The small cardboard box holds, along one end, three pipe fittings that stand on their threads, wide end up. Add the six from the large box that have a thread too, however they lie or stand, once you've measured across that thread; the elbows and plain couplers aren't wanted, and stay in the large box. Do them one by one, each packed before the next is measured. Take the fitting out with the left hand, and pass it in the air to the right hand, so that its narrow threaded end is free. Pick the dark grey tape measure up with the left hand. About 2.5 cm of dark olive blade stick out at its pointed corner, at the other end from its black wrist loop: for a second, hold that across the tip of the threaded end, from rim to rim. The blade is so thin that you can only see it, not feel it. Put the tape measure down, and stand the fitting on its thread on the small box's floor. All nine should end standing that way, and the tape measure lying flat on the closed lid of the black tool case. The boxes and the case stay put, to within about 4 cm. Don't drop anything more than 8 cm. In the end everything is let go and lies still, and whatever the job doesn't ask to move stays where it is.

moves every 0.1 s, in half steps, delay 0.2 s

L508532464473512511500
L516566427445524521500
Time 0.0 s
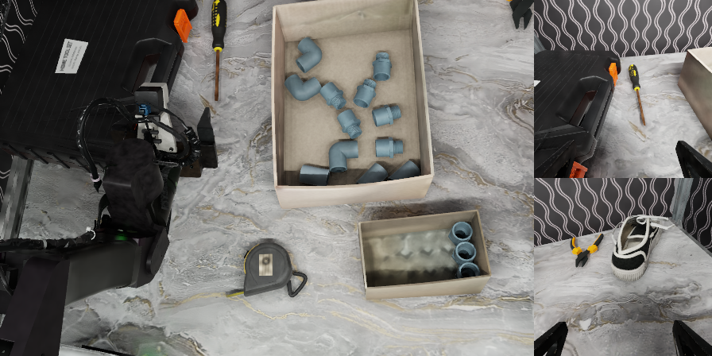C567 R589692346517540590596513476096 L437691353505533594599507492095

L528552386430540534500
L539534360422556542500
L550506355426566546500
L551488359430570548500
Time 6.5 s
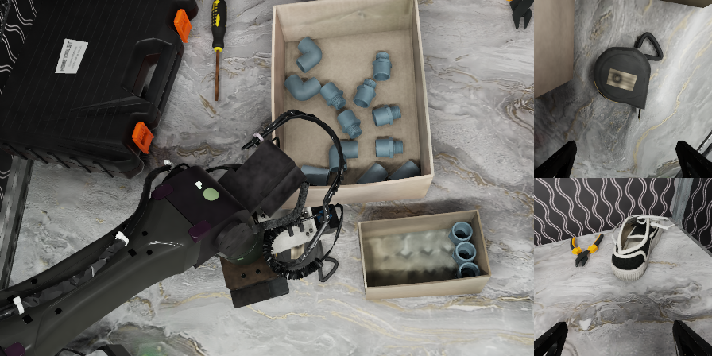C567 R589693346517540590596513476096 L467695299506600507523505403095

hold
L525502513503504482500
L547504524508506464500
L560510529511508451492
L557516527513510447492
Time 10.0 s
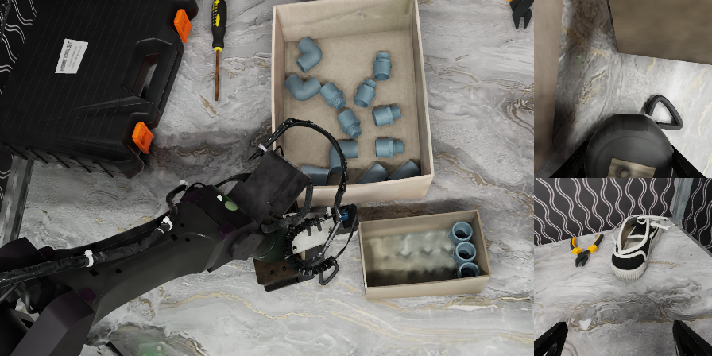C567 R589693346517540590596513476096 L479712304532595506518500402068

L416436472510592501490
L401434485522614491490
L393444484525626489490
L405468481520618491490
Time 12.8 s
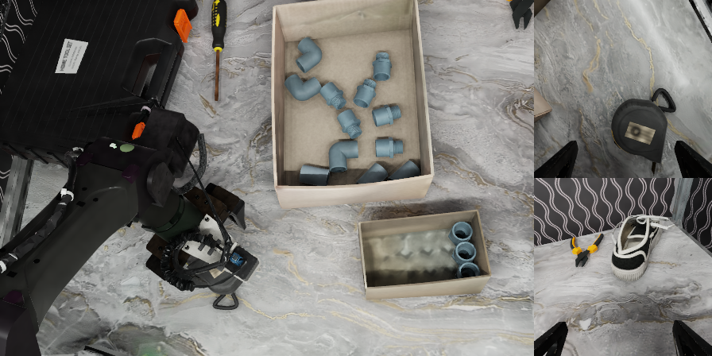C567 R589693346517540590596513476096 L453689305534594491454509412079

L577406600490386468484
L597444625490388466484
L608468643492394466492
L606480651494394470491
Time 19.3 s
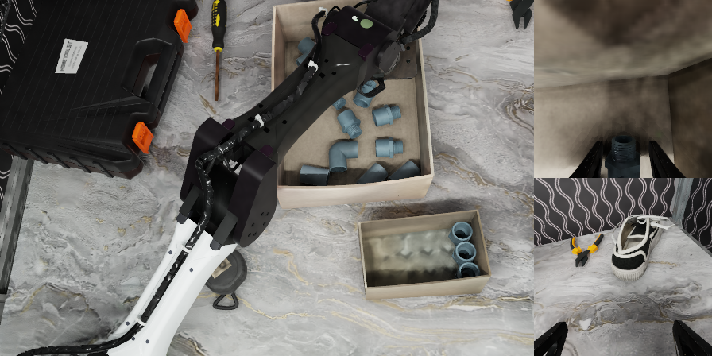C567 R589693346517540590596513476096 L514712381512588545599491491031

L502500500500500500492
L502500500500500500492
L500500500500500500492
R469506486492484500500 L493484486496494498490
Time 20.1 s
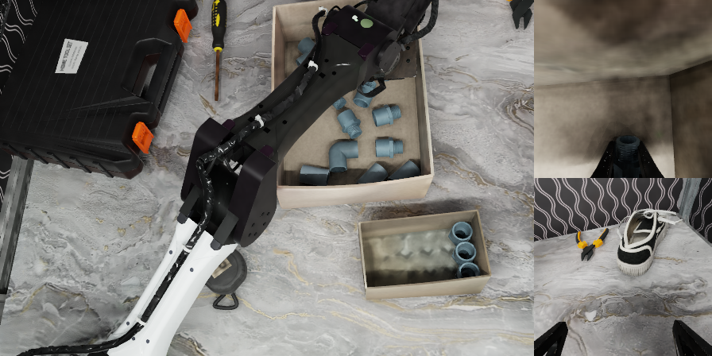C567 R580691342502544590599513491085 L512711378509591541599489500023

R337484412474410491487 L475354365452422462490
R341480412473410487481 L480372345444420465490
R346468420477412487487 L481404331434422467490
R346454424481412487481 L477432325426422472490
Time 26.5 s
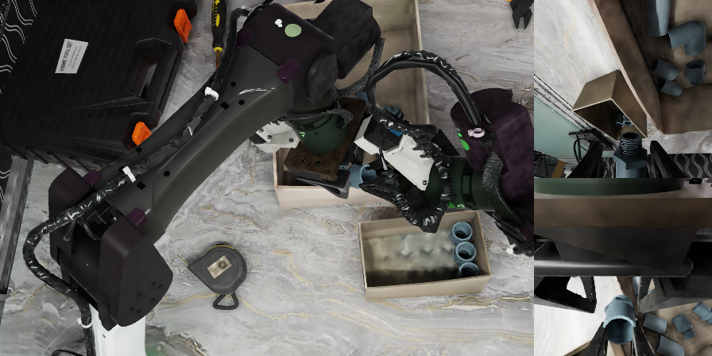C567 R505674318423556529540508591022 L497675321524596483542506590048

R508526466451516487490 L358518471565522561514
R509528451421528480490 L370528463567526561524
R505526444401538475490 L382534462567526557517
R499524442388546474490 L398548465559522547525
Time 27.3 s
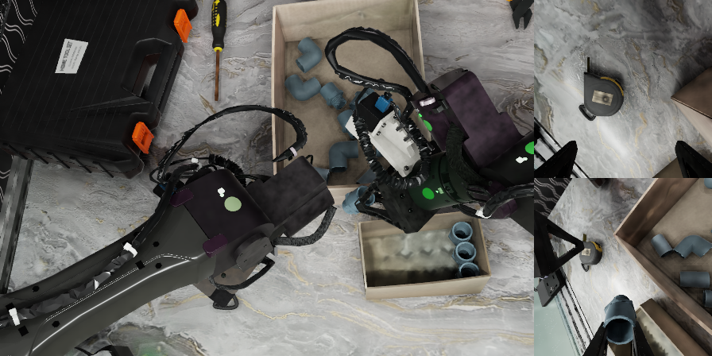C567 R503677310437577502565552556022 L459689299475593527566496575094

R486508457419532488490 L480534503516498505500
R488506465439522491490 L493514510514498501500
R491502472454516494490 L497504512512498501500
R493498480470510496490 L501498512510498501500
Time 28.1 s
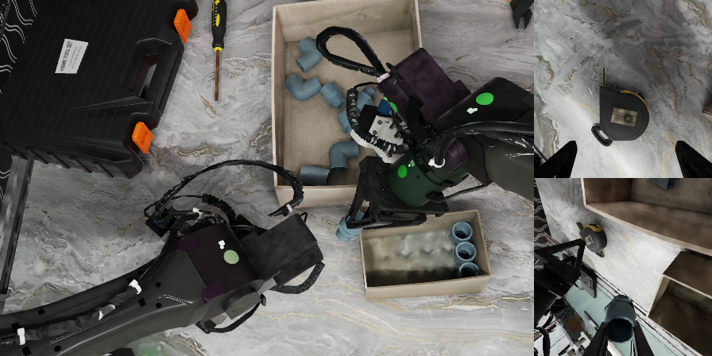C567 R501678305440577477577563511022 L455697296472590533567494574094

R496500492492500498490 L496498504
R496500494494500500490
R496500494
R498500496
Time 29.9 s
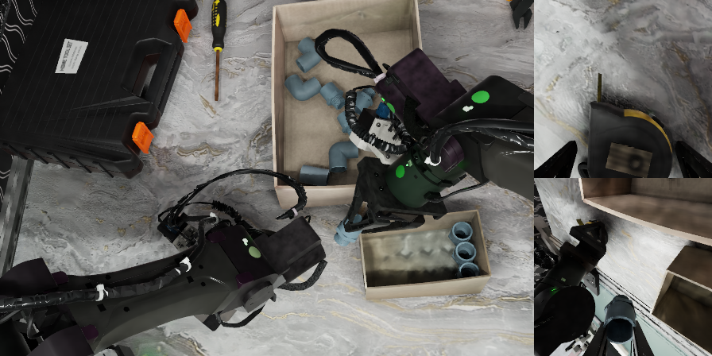C567 R500678304440576475577563508022 L452712299465588531565499576094

L496506502496502504500
L496506500496502504500
L496506500
hold
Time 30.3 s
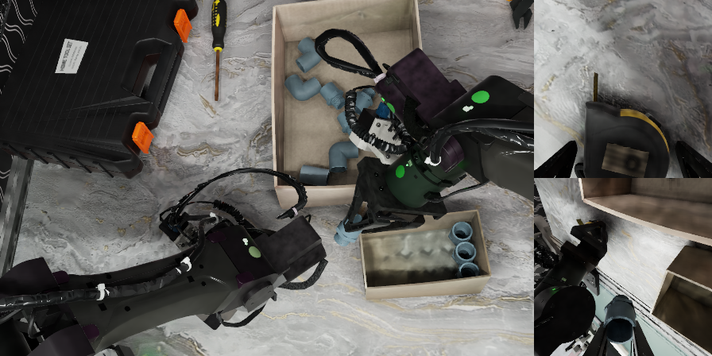C567 R500678304440576475577563508022 L452712299464588530565500576094

hold
hold
hold
L500500500500500500460
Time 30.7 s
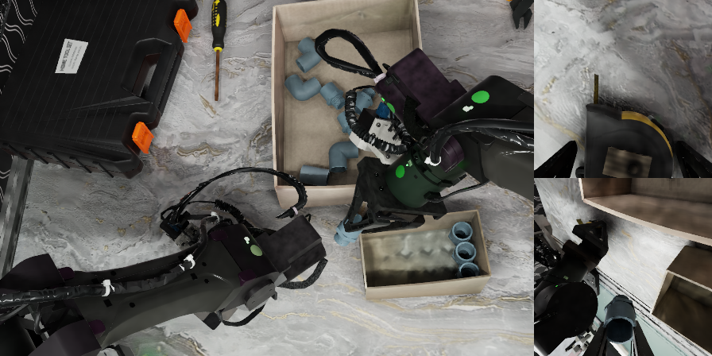C567 R500678304440576475577563508022 L451713299464588530566501575094

L500500500500500500460
L500500500500500500472
L500500500500500500482
L500500500500500500481
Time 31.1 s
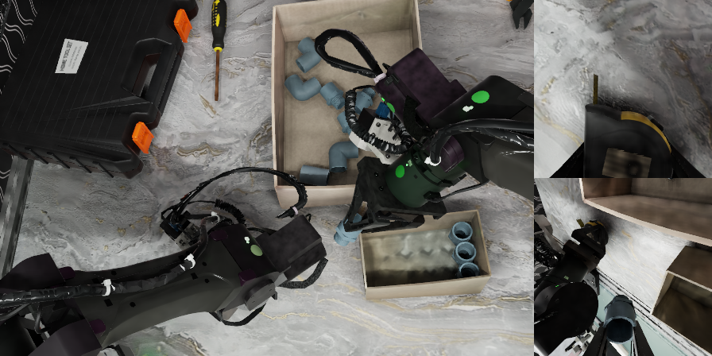C567 R500678304440576475577563508022 L451713299464588530566501575068

L500500500500500500481
L494482502501518514490
L488462505501534528490
L492444508503564548490
L503426512505586560490
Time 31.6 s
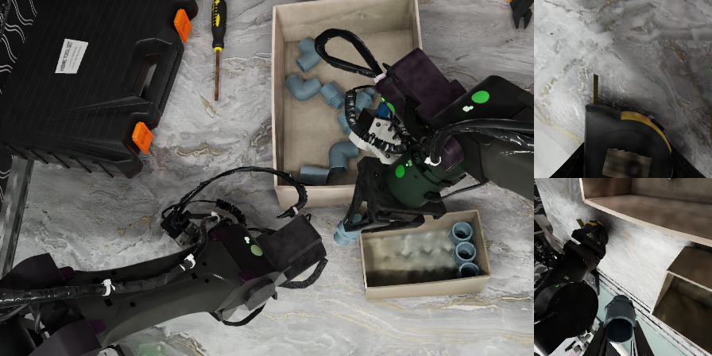C567 R500678304440576475577563508022 L451712299462587531569504572068

L521430513505602566490
L529440513504608570490
L533450510504610572490
L532458508504610574490
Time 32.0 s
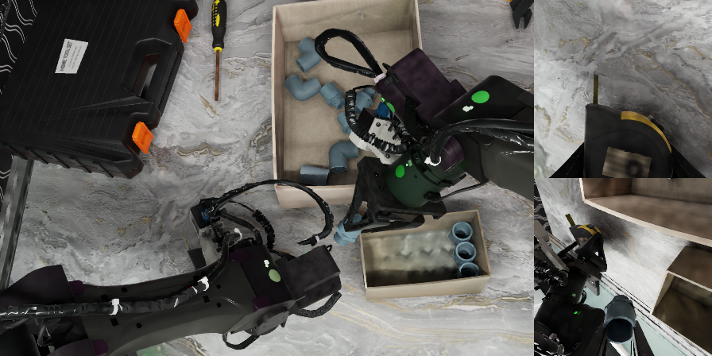C567 R500678304440576475577563508022 L453706298458576549590527534068

L532464504504612574490
L534470502504612574490
L544468504504614570490
L554464503505614566490
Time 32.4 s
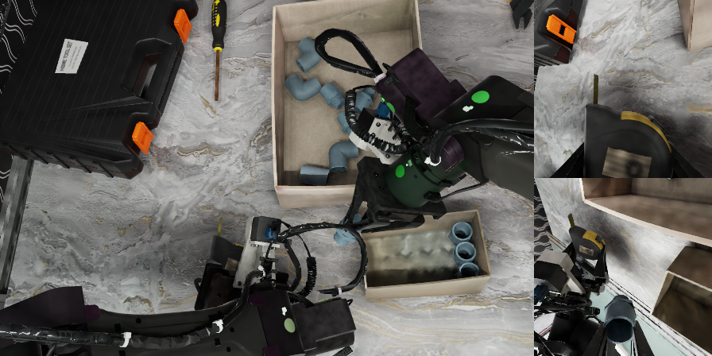C567 R500678304440576475577563508022 L457704296467565568579558482068

L556462503507616564490
L556462501509618566490
L556464497507620566490
L558466493508622568490
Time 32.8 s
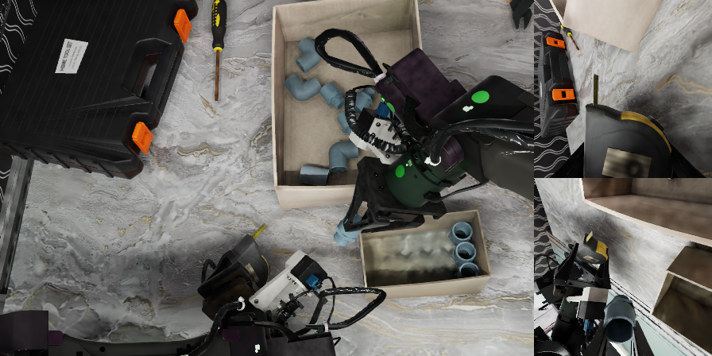C567 R500678304440576475577563508022 L461701295494561579527577442068

R488514495 L559470489505618564490
R473526489502498502490 L557476483503616562490
R473536479500500500490 L555474487503600550490
R477538475496500496490 L550470493504582538490
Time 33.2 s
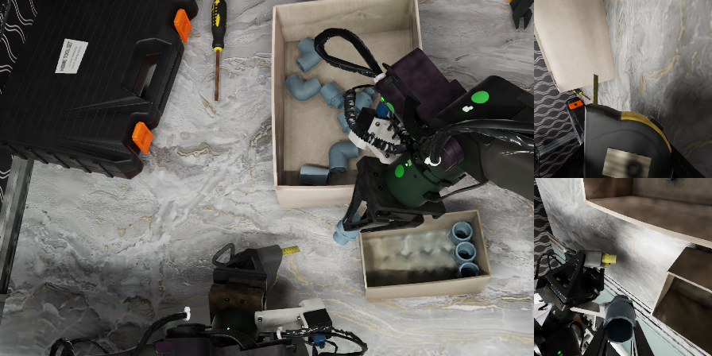C567 R498680303440576475576564511022 L465698294516564575467575443068

R487526487498504496490 L550464503505556520490
R492514498498504496490 L551456511504534506490
R498510502498506496490 L551456509504520492490
R500508500 L550454507505512484490
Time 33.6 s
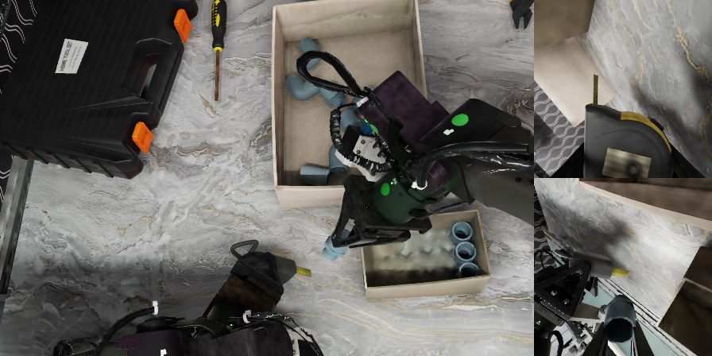C567 R496683301440576474576564511022 L466698294521568570440566454068

R500508500 L546458504503508480490
R500508498 L544462504503504478490
R500508498 L544462504503504476490
R502506496 L542462506503502476490
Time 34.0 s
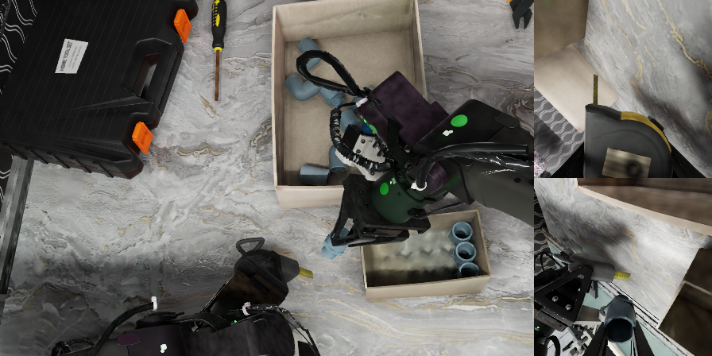C567 R496683301440576475577563510022 L467697295522569569437564457068

R502506498 L540464504503502476490
L530472504503502482490
L518482501501500488490
L508492500502500494490
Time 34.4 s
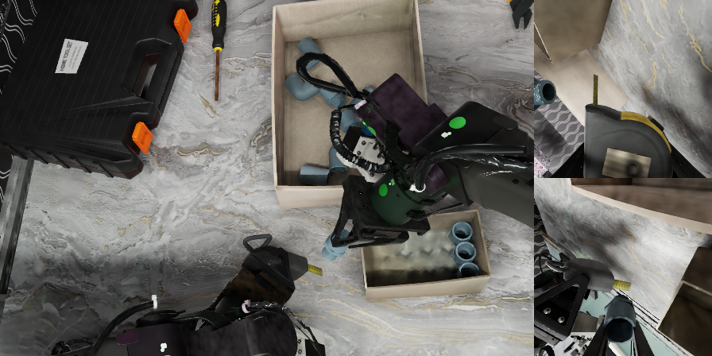C567 R496684301441577474578563508022 L471693295528566570441569458068

hold
hold
hold
hold
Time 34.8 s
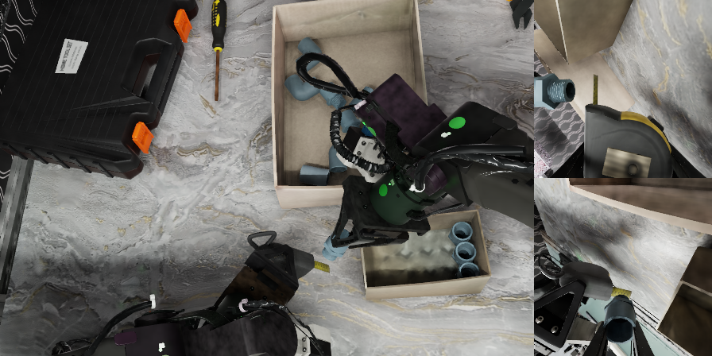C567 R496684301441577474578562508022 L472692296530565570443571458068

hold
hold
hold
hold
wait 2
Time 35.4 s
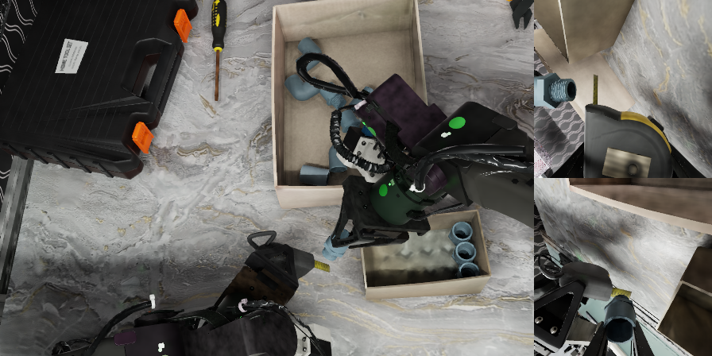C567 R496684301441577474578562508022 L472692296530565570444571458068

L496502500
hold
L496502502
L496502500
L496504500
L500500504
L506494506498498500490
L510490507
L517484509498498496490
L517482509
L517484509
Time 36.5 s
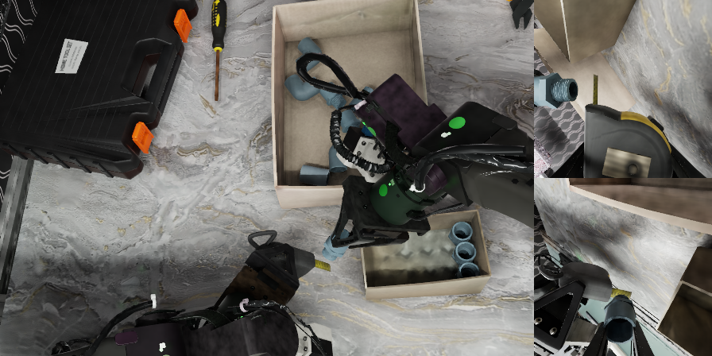C567 R496684301441577474578562508022 L473691296529565570444571458068

L514488505
L510492503
L510494501
L508496502
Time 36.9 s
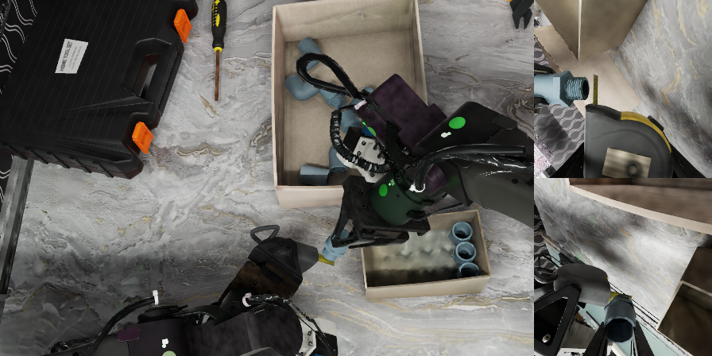C567 R496684301441577474578562508022 L474690297529564571445572457068

L508496502
L508496502
L508496502
L506498500
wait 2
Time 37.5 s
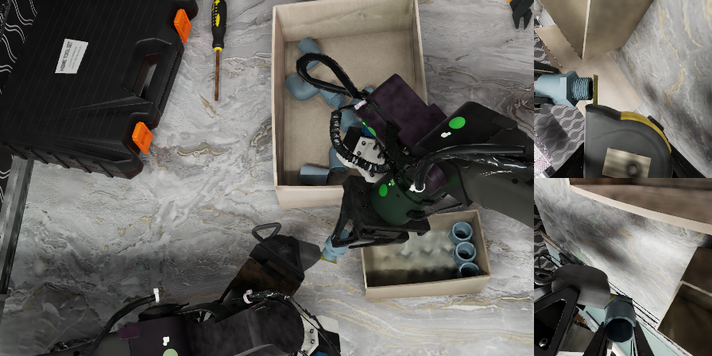C567 R496684301441577474578563508022 L475689297530565570446572457068

hold
hold
hold
hold
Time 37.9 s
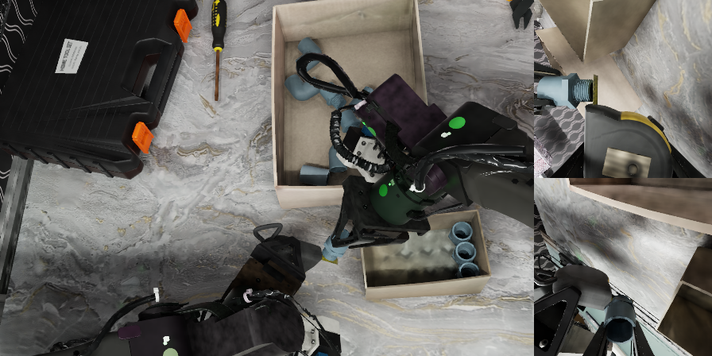C567 R496684301441577474578563508022 L475689297530565570446572456068

hold
hold
hold
hold
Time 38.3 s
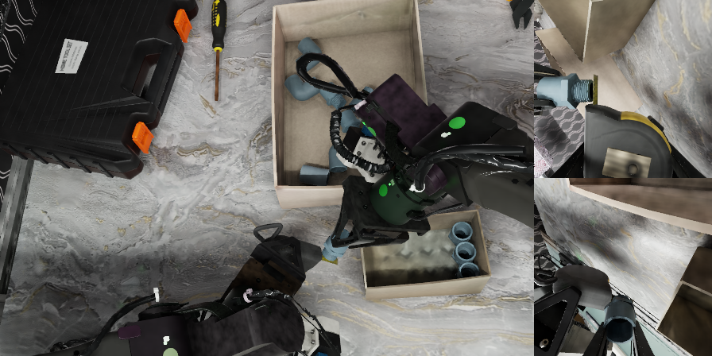C567 R496684301441577474578563508022 L475689297530565570446572457068

hold
hold
hold
hold
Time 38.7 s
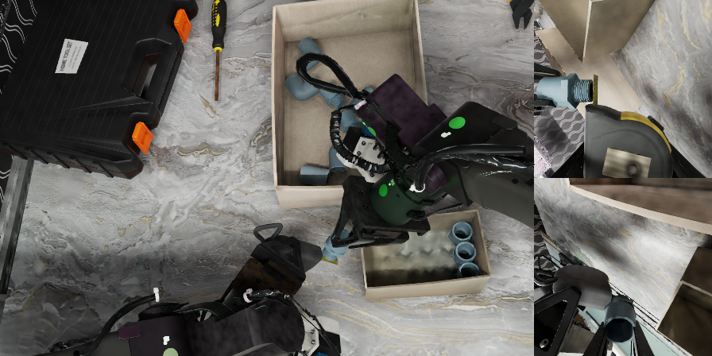C567 R496684301441577474578563508022 L475689297530565570446572457068

hold
L487522487492496492490
L477542473481492487490
L462552470454470462490
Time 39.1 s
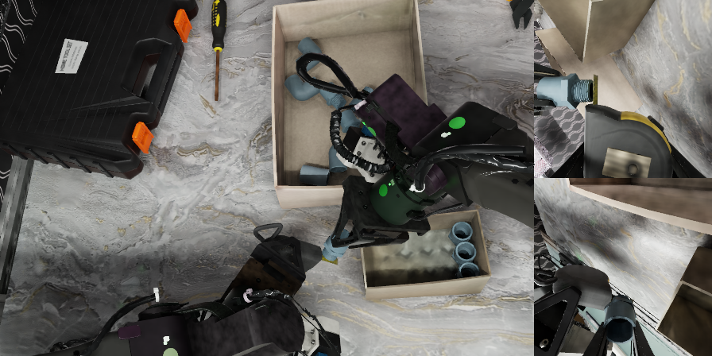C567 R496684301441577474578563508022 L475689297530565570446572456068

L454556472431450444490
R527504513519508487490 L453546482414434428490
R554510527537516472490 L459542480408430423490
R592498537562528459490 L459542480406432423490
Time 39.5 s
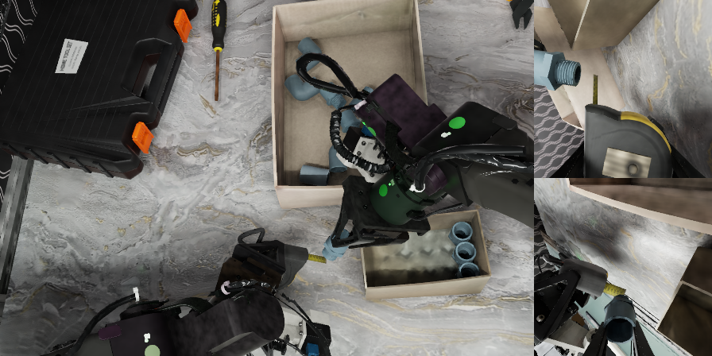C567 R497685301442577475578562508022 L469693297533572561476569432068

R613472546584536456490 L463540478408434421490
R620460542590540457490 L457540488418434428490
R620464538588542459490 L458536494428436434490
R596484529570536468490 L470554494442452457490
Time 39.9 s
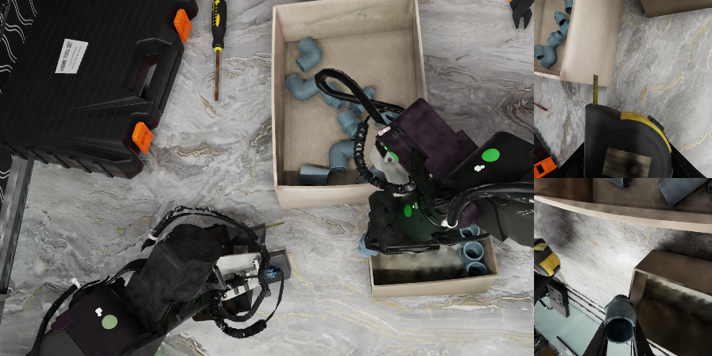C567 R512685301458591506590540516022 L458697301538579548534537413068

R573496522557530475490 L482572493449468477490
R539508520533520484490 L501580482457488490490
R513514519516514491490 L509572480466496496490
R499504522510512497490 L513546483480500495490
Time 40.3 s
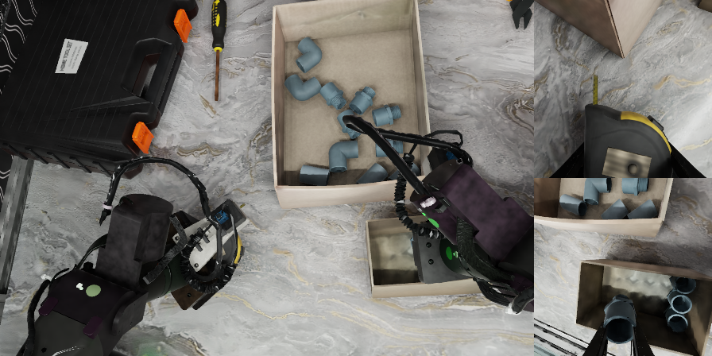C567 R524687299475591532596521517022 L451705303536586536559509420068

R495498518508510502490 L515530489486500493490
R497490516508508504490 L515520487490502493490
R499486516508508504490 L513514485492502492490
R501488514508508504490 L513508485493504490490
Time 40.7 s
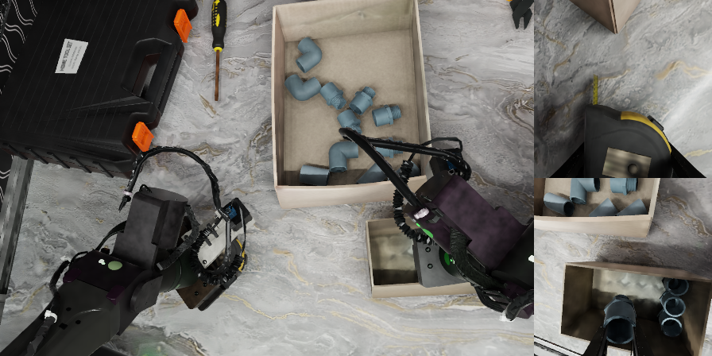C567 R524689300477592533597519515022 L451711303533589530560504420068

R501488514508508504490 L513506483494502492490
R501488512508506504490 L513508481494504492527
R501490510506504502490 L511508481494504492527
R500492506 L507508482494502494521
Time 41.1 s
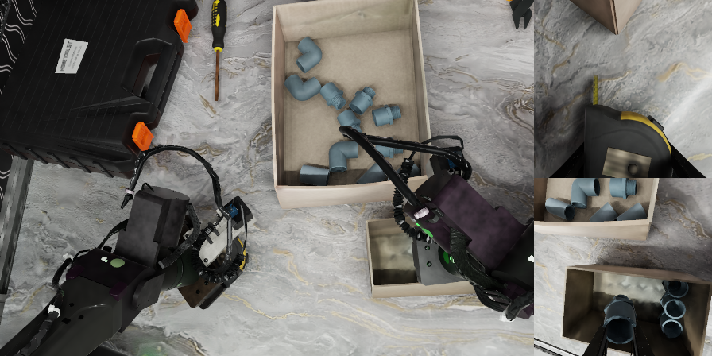C567 R524689301477591535597519514022 L451711303534589530560504420072

R500494502 L503512480492502496500
R500494500 L499512480492500500500
R500496500 L497510486
L484490471492498504500
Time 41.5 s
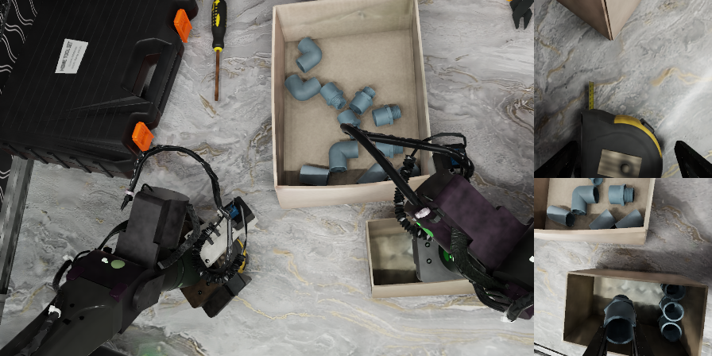C567 R524688302477590537597519513022 L453711302538588529560501420093

L474474455486498507500
L468426460488482509500
L466390472489468511500
L485352513494444508477
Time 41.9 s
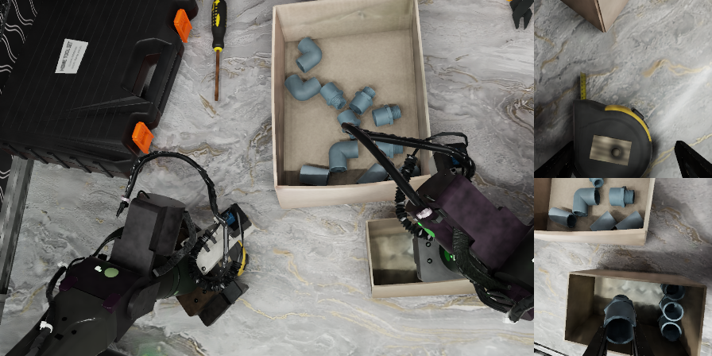C567 R524688302477590537597520513022 L451705298536589528562499422093

L498344538496426506477
L534378570490416501471
L559416597486406495483
L580458612482406493482
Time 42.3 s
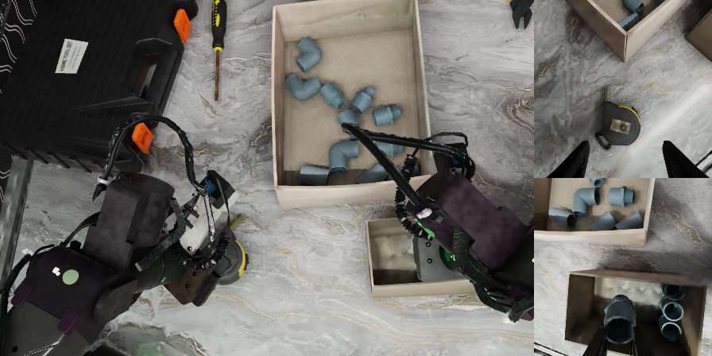C567 R524688302477590537597520513022 L455681303532587538578499438063

L588474618486408493490
L590474617490410493495
L590470617492412492500
L582478612490412499500
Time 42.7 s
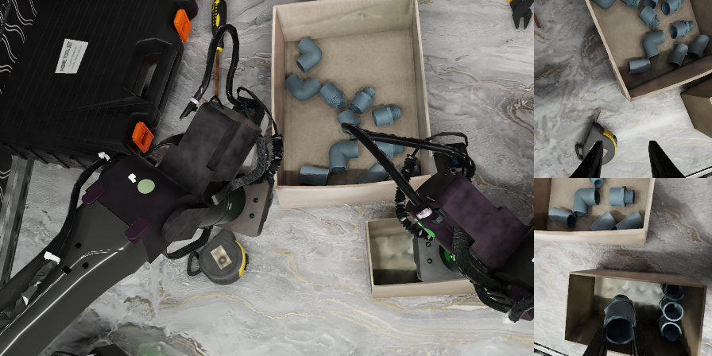C567 R524688302477590537597520513022 L473678319519592535596490473046

L573486602486412503500
L573504602484416507500
L573520602485420511500
L555564585485436515500
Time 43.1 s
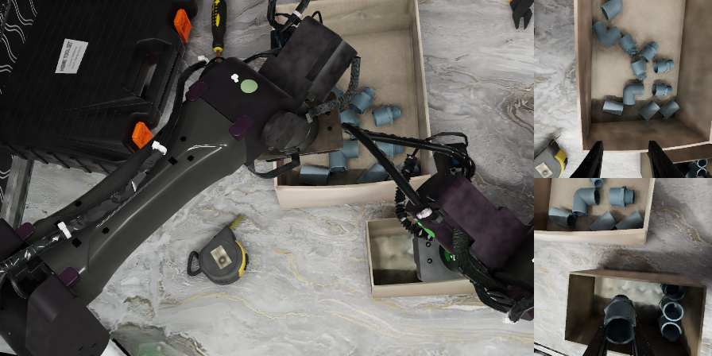C567 R524688302477590537597520513022 L492674338511594534598484512046

L535604562483452521500
L499620526481470525500
L487610511483484525500
L478580501489492523500
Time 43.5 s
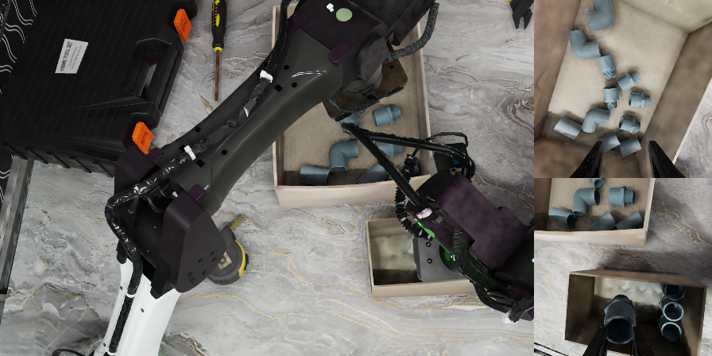C567 R524688302477590537597520513022 L505687352501596527592489538046

L480552503495496518500
L482534505499496516500
L482524507501498514500
L482518507501498514500
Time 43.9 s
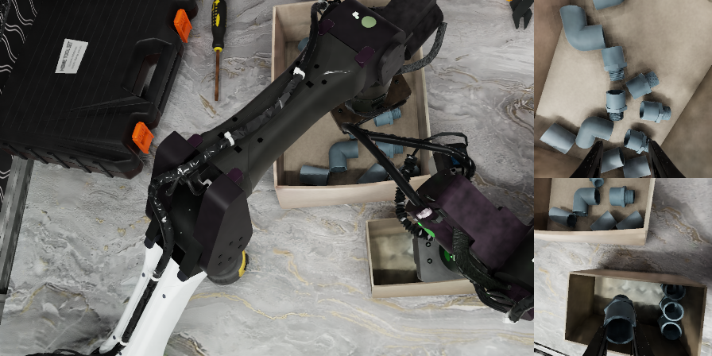C567 R524688302477590537597520513022 L504696351496598521591495541046

L482514507501498512500
L484514507503498512500
L484514507503498512500
L486512507503500512500
